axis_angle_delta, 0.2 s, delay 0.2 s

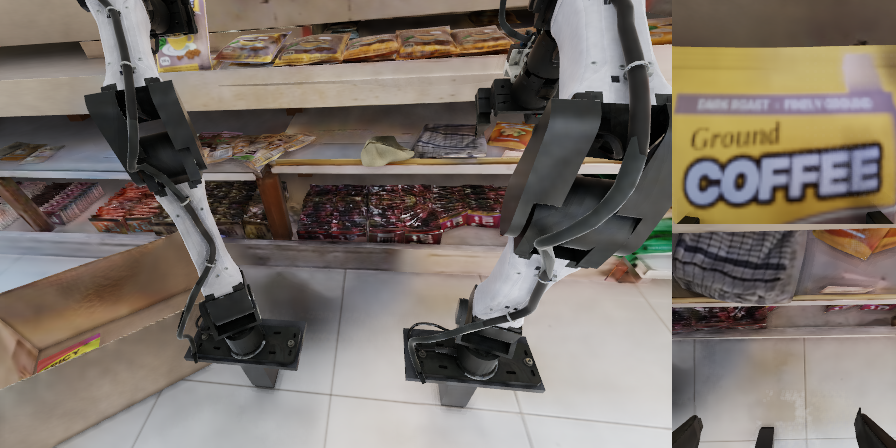R 278 -263 486, 48 -2 -88, -3 -100 1, 92. L 458 394 661, 96 9 -26, 11 -99 4, 72. Camera -264 -36 736, 74 14 -66, 12 -99 -7

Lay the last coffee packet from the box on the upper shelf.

right position: 0.0 0.0 0.0; gripper: 9.2
left position: 2.5 1.0 -2.0; rotation: 0.62 0.77 0.15 2.8; gripper: 6.9
